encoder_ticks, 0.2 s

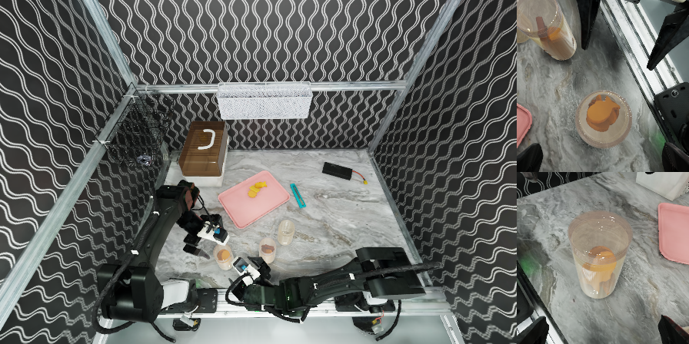R joints 97 99 48 9 41 26, 81 119 109, 61 62 -50, 73 -68 5, 88. L joints 0 74 62 -89 30 114, 148 205 179, -23 -48 -85, -90 43 0, 93. Camera -120 53 893, 63 0 -78, -1 -100 -1
3152,3178,2598,2155,2515,2349,88,2049,2892,2754,1033,2394,3345,93

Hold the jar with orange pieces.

3160,3174,2604,2190,2561,2362,88,2049,2892,2754,1033,2394,3345,93
